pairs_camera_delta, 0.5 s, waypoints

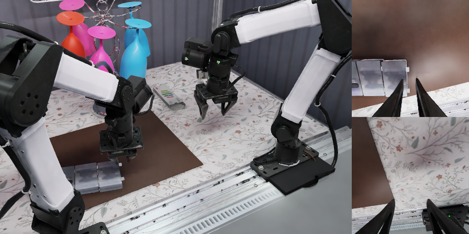R 106 -11 991, -5 75 66, 95 -18 27, 60. L -139 110 892, -8 65 75, 98 -10 19, 22. Camera 621, 0 -84 -54

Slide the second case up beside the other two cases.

R: position x=+0 y=+0 z=+0 grip=-1 | L: position x=-45 y=-45 z=-63 rotation rx=-0.3 ry=+0.7 rz=-0.1 grip=+41
